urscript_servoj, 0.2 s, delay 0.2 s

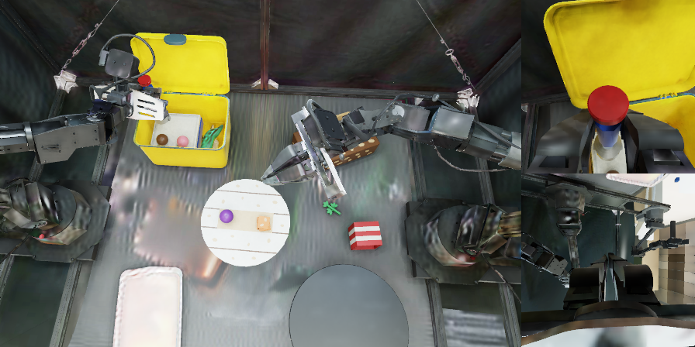R joints -22 -16 23 68 45 -82, 23 -25 327, -37 85 -37, -91 -41 -1, 0. L joints 28 -22 48 -114 -46 87, 275 252 200, 81 -16 -56, -19 -98 0, 22. Camera -189 -24 871, 37 2 -93, 6 -100 0
servoj([-0.3800, -0.2736, 0.4068, 1.1865, 0.7879, -1.4272]) # right
rq_move(255) # right
servoj([0.4972, -0.3867, 0.8381, -1.9824, -0.7975, 1.5239]) # left
rq_move(172) # left

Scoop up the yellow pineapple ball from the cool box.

servoj([-0.3800, -0.2749, 0.4101, 1.1872, 0.7879, -1.4278]) # right
rq_move(253) # right
servoj([0.4159, -0.4700, 0.7133, -2.1337, -0.8819, 1.7389]) # left
rq_move(229) # left
